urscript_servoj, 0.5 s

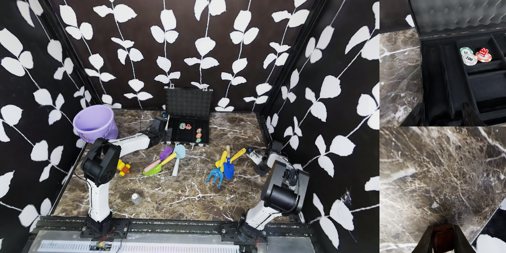R joints -26 94 49 -25 0 -64, 304 -454 20, 30 -15 -94, 56 -77 31, 26. L joints -28 116 78 -3 -12 -10, 499 81 86, 74 -16 -65, -22 -98 -1, 49. Camera -124 -55 875, 64 0 -77, 2 -100 2
servoj([-0.4546, 1.6428, 0.8632, -0.4424, 0.0026, -1.1217]) # right
rq_move(184) # right
servoj([-0.4965, 2.0332, 1.3606, -0.0570, -0.2087, -0.1668]) # left
rq_move(120) # left

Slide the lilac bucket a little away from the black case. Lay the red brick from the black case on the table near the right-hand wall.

servoj([-0.4413, 1.6246, 0.8489, -0.3985, -0.0498, -1.1307]) # right
rq_move(133) # right
rq_move(117) # left
